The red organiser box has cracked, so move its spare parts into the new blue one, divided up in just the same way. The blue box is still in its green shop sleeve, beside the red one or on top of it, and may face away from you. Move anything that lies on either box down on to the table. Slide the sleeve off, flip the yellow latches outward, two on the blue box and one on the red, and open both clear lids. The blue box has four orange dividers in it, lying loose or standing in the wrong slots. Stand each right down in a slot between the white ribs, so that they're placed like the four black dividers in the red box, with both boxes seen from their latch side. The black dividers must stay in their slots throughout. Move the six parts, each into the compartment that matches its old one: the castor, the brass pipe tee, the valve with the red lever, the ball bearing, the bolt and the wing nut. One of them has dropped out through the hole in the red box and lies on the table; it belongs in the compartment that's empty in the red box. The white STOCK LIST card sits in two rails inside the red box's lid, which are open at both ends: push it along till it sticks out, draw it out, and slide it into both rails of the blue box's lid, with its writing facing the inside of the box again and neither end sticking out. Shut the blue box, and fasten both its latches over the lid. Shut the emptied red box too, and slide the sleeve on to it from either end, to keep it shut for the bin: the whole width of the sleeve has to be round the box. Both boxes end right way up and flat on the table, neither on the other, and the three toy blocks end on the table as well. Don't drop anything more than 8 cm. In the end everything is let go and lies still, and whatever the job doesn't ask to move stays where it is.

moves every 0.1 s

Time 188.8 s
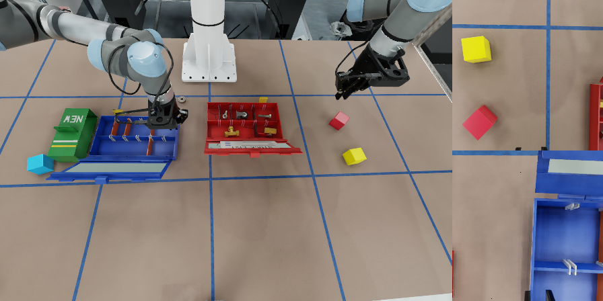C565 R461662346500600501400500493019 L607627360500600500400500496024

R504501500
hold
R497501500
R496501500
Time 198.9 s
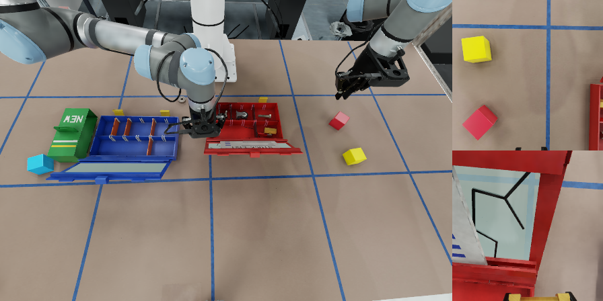C565 R492658338500600501401500487059 L607627360500600500400500496024

R498500500
R498500500
R487502496
R458509487500500501490
R416517475
R371522466
R387518471
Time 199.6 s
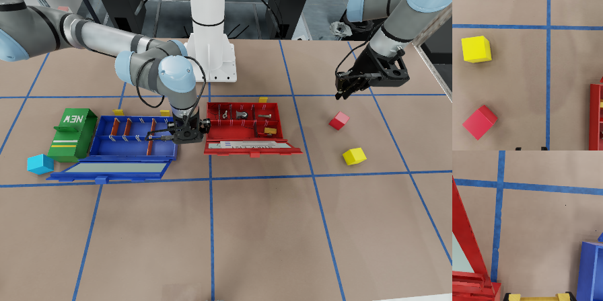C565 R475661333500600501401500487059 L607627360500600500400500496024

R361515472
R395509481
R374505484500501500490
R363500490
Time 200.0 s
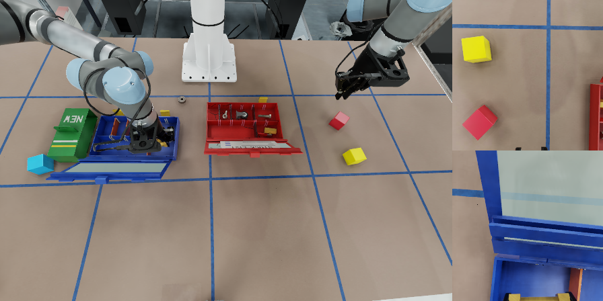C565 R446664327499600501401499487059 L607627360500600500400500496024

R389498494
R391495499
R415494502
R440495502
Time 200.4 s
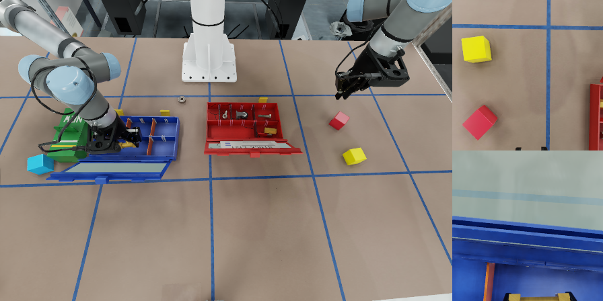C565 R420664326499600501401499488059 L607627360500600500400500496024

R462496502
R479497501
R489498500
R495499500
